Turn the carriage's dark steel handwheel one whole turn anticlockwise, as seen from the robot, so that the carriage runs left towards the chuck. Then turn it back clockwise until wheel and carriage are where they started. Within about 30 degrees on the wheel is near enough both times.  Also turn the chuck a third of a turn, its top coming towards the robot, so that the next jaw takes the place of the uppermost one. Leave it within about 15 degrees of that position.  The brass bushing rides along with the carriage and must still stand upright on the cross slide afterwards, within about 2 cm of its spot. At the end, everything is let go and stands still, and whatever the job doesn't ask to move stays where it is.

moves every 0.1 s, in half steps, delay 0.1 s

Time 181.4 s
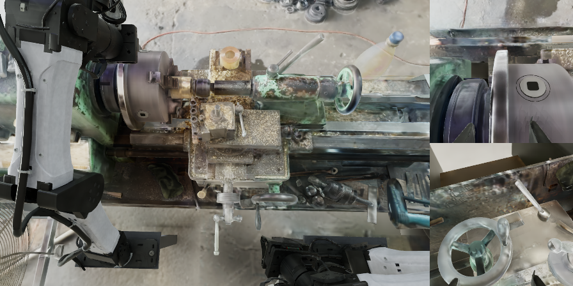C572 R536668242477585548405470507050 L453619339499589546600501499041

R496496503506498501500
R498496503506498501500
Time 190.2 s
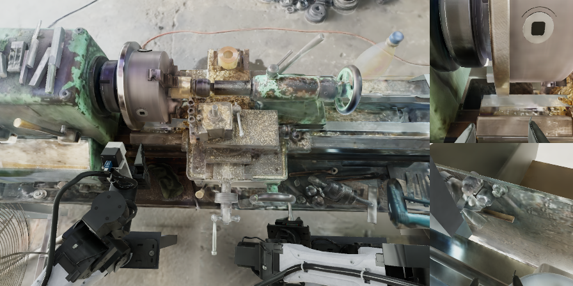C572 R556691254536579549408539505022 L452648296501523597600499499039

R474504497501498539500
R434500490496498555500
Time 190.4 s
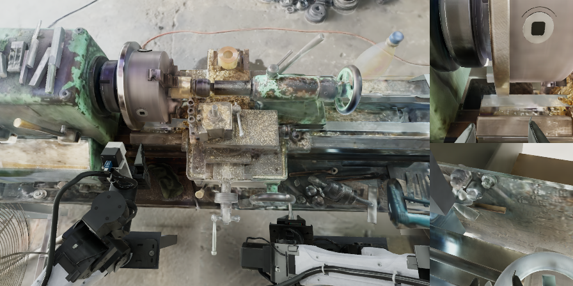C572 R553688255526581552404528505022 L452648296501523597600499499039

R405486485494496568500
R395446496502496570500
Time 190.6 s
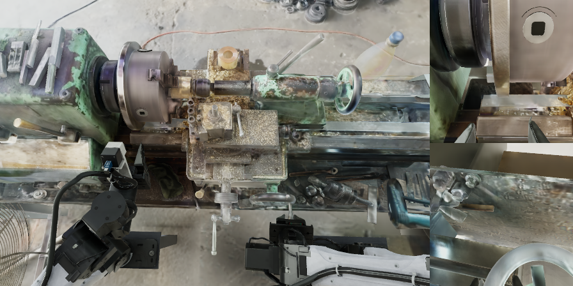C572 R552688256518583552402518506022 L452648296501523597600499499039

R385408509509494569500
R378396509511494570500
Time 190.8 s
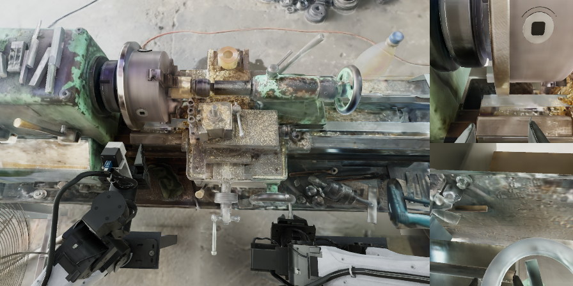C572 R551687256511584552401510506022 L452648296501523597600499499039

R373392509511494570500
R370394507508496567500
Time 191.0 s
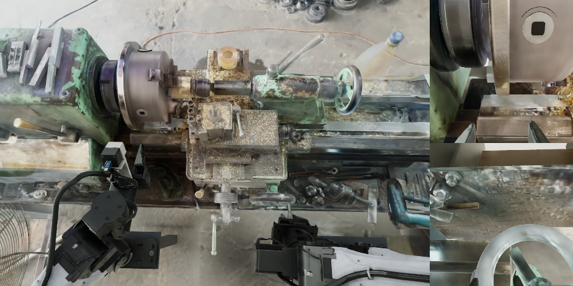C572 R549683256504585553400501506023 L452648296501523597600499499039

R369398504507496566500
R378430493499494555500
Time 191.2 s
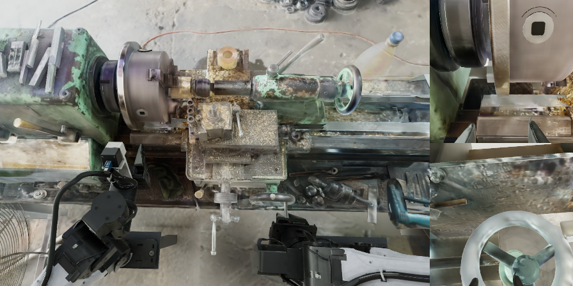C572 R544679256495584554401491505022 L452648296501523597600499499039

R400464482492492539500
R419488477489492524500
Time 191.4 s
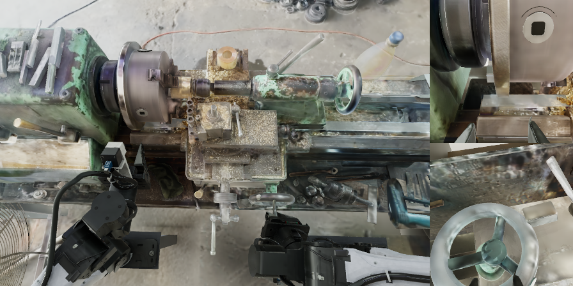C572 R537676256486583554402480505022 L452649296501523597600499499039

R427504475487492515500
R421504476488492521500
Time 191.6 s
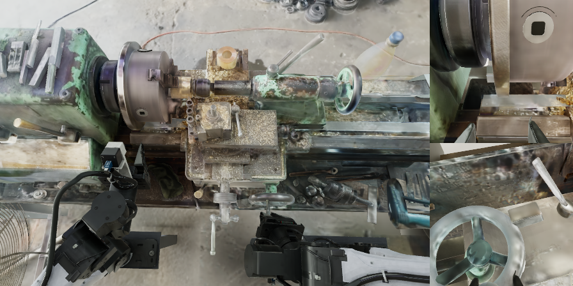C572 R533676256483583553403477505022 L452649296501523597600499499039

R416502478490492526500
R412500473488492530500
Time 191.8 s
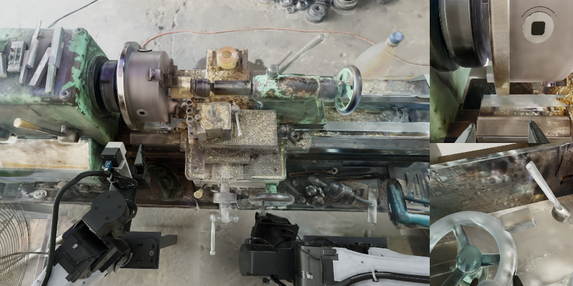C572 R531677256482583553403476505022 L452649296501523597600499499039

R407498470486490533500
R411506466484490532500
